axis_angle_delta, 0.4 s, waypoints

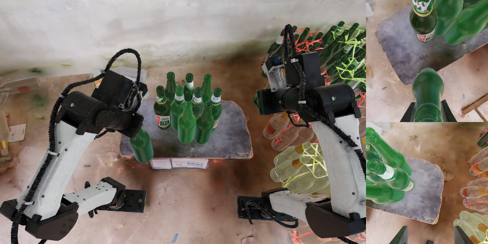R 275 -200 315, 53 17 -83, 29 -96 -1, 52. L 194 190 272, 35 -18 -92, -44 -90 1, 28. Camera -99 26 871, 45 2 -89, 6 -100 0

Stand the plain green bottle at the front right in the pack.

right position: -0.6 -0.4 -0.8; rotation: -0.47 0.81 -0.33 2.2; gripper: 5.2
left position: 5.8 -7.3 -0.4; rotation: -0.27 -0.68 -0.68 9.2; gripper: 0.0
